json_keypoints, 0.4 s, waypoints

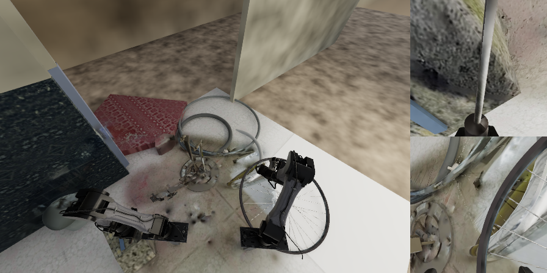R 417 -309 270, 64 30 -71, -19 -83 -53, 66. L -10 449 229, -14 -5 -99, 2 -100 4, 16. Camera -120 32 1276, 62 4 -78, 6 -100 0
{"right": {"points": [340.5, -346.1, 354.5, 425.2, -274.1, 292.2, 409.1, -344.9, 247.1]}, "left": {"points": [6.7, 454.8, 348.1, -9.4, 431.0, 230.2, -10.2, 467.3, 228.6]}}

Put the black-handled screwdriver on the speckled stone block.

{"right": {"points": [325.3, -332.3, 348.8, 406.7, -255.6, 287.4, 382.3, -319.9, 235.4]}, "left": {"points": [0.5, 457.9, 320.9, -15.0, 445.2, 202.2, -16.0, 465.2, 201.9]}}
